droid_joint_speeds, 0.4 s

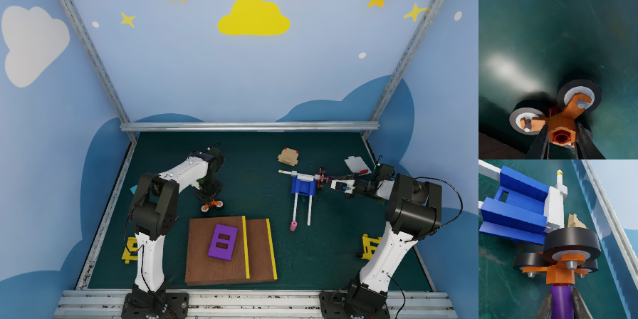R joints -22 119 63 -3 -64 -106, 437 -329 58, 56 73 -39, 69 -16 71, 20. L joints -22 119 87 -59 0 -71, 358 160 34, -1 0 -100, 76 -65 -1, 24. Camera -126 36 892, 63 1 -78, 0 -100 -1

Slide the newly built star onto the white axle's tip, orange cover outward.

[0.00, 0.00, 0.00, 0.00, 0.00, 0.00, 1.00, 0.00, -0.06, 0.15, -0.21, 0.00, 0.00, 1.00]
